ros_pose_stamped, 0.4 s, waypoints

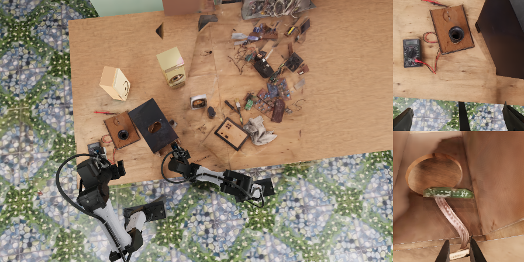R 325 78 59, 79 22 -57, 27 -96 0, 19. L 273 353 318, 48 -1 -88, 0 -100 1, 92. Camera 157 -2 1307, 19 -4 -98, -20 -98 0
right_pose: {position: {x: 0.3247, y: 0.0784, z: 0.0585}, orientation: {x: -0.877, y: -0.120, z: -0.461, w: 0.061}}
right_gripper: {position: 0.0192}
left_pose: {position: {x: 0.2730, y: 0.3534, z: 0.3178}, orientation: {x: 0.969, y: 0.000, z: 0.249, w: 0.006}}
left_gripper: {position: 0.0918}

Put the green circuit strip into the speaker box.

right_pose: {position: {x: 0.3314, y: 0.0811, z: 0.0485}, orientation: {x: -0.877, y: -0.128, z: -0.460, w: 0.055}}
right_gripper: {position: 0.0328}
left_pose: {position: {x: 0.2731, y: 0.3534, z: 0.3179}, orientation: {x: 0.968, y: 0.000, z: 0.249, w: 0.006}}
